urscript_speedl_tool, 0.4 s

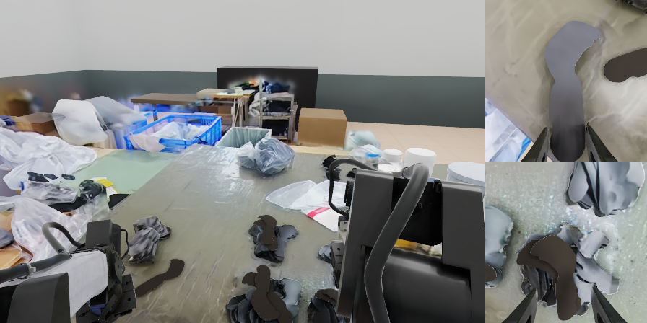R 227 456 458, 3 97 24, 100 -2 -4, 50. L -277 508 435, -25 86 44, 89 3 46, 35. Camera 560, 0 37 93, 100 0 0

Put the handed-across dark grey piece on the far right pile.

speedl(in_tool([0.168, -0.043, -0.012, 0.46, 0.52, -1.17]), a=5) # right
rq_move(72) # right
speedl(in_tool([0.102, 0.193, -0.136, -0.77, 0.00, 1.07]), a=5) # left
rq_move(191) # left
